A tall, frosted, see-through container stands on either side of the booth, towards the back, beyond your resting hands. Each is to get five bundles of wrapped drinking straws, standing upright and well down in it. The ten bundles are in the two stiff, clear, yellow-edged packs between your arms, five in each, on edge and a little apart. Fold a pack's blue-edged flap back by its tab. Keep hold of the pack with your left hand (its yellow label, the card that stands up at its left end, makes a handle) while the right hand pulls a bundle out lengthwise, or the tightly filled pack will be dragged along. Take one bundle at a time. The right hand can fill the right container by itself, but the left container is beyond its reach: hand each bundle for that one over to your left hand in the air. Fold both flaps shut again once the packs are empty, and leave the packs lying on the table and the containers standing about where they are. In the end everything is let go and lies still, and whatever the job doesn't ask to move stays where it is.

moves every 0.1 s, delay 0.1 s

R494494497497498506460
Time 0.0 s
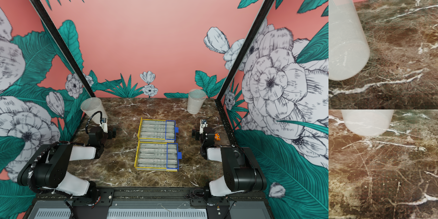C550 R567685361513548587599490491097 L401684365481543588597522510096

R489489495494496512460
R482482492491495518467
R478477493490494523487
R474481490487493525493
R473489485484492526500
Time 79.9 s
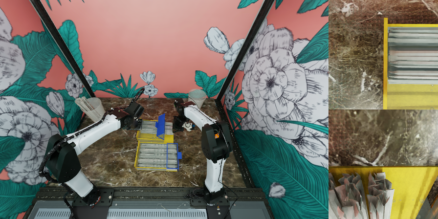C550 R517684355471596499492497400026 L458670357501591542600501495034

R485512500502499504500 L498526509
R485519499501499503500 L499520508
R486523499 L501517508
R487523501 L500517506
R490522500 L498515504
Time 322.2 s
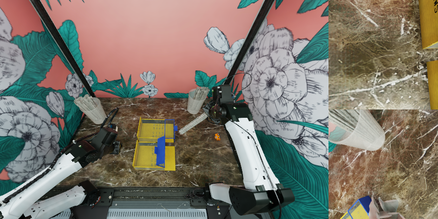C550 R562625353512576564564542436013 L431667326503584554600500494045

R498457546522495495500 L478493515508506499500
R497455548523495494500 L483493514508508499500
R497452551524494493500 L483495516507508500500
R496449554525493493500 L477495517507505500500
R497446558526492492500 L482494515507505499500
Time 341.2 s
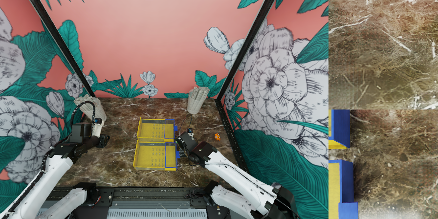C550 R536671319505588547600499492034 L415664335508577563599500488045

R510486501499494502526
R512483504500496503514
R510483504501496503500
R505484503501495503500
R503486502501495503500
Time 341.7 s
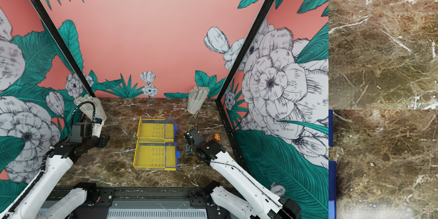C550 R542668319505589545600497494059 L415664335508577563599500488045

R502486502502496504500
R502486503502497504500
R502486503502497504500
R501486503502497504500
R499488502502497504500
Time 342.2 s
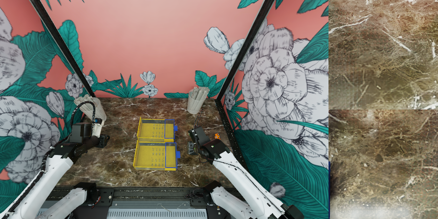C550 R545667320505590544600497496059 L415664335508577563599500488045

R496488502503497504500
R495489502503498504500
R495489502503498504500
R495489502503498504500
R495489502503499504500
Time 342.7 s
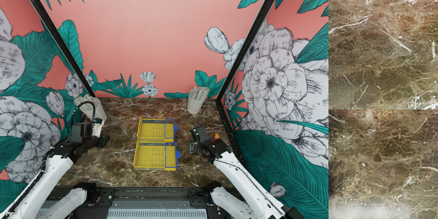C550 R546666320503590544600498497059 L415664335508577563599500488045

R496490502503499503500
R497495501
R498499500
hold
hold
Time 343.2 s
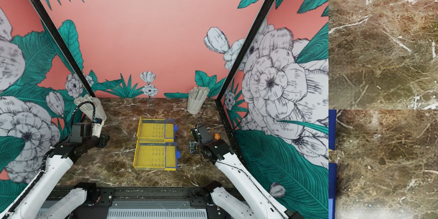C550 R545664320501589546600500498059 L415664335508577563599500488045

hold
hold
hold
hold
hold
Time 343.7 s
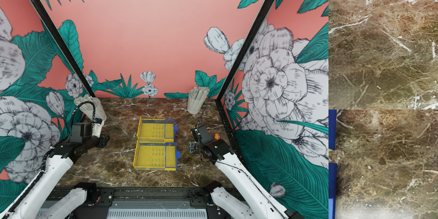C550 R545664320501589546600500498059 L415664335508577563599500488045

hold
hold
hold
hold
hold
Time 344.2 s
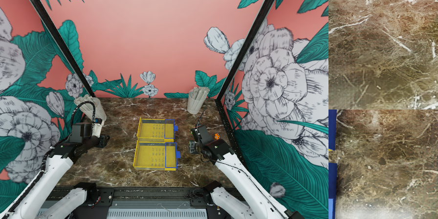C550 R545664320501589546600500498059 L415664335508577563599500488045

done
